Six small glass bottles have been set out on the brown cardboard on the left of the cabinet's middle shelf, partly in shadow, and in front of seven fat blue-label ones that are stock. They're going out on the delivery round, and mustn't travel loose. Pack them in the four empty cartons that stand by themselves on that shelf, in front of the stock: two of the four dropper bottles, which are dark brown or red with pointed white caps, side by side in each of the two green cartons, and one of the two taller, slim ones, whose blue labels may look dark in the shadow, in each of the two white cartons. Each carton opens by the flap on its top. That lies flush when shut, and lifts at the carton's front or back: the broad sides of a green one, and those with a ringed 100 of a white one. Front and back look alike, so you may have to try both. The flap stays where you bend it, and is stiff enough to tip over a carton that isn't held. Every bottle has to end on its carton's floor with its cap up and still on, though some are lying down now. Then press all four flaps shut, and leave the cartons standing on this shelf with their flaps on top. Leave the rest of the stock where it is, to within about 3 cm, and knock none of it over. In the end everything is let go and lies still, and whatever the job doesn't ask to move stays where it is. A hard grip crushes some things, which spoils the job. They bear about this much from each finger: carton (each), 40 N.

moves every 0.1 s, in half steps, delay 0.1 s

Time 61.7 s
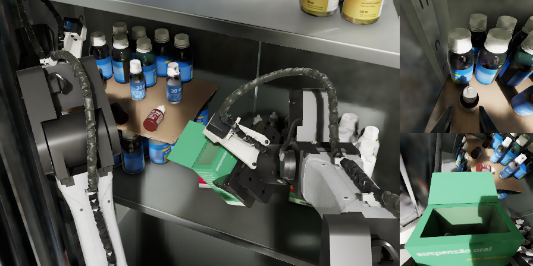C538 R508638399443553562549462578078 L438640471521543588597499477033

L502496501
hold
hold
L508500500500500500505
L513502503500500500505
L516506517
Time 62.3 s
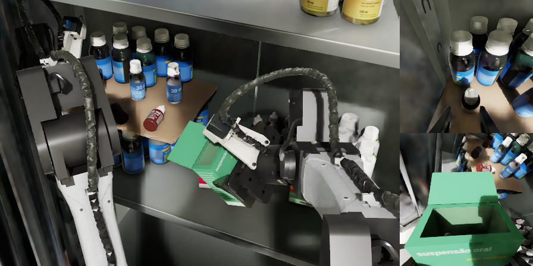C538 R508638399443554562549462578078 L438639471520542588597500477036

L519510528
L519510537
L513516538
L506522525497500495500
L503524512494498493500
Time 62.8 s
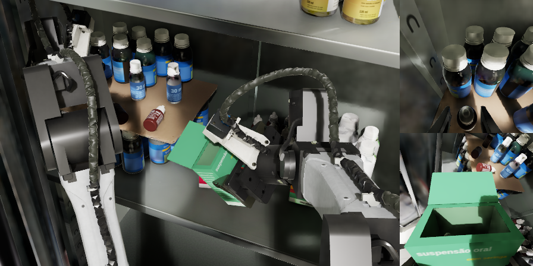C538 R508638399443554562549462578078 L440638477520541589597503476037

L501522506494498493500
L501518504495498495500
L503518503495500495500
L503518503495500495500
L502518501495500495500
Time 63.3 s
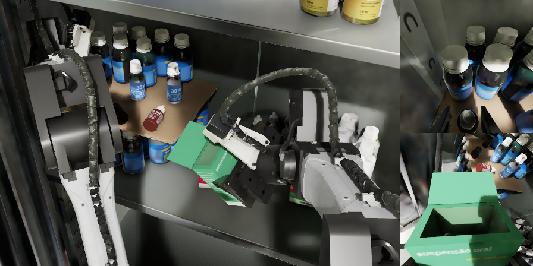C538 R508638399443554562549462578078 L440638478520541589597503477037

L504516499495500495500
L504510499
L504504499
L504502499
hold
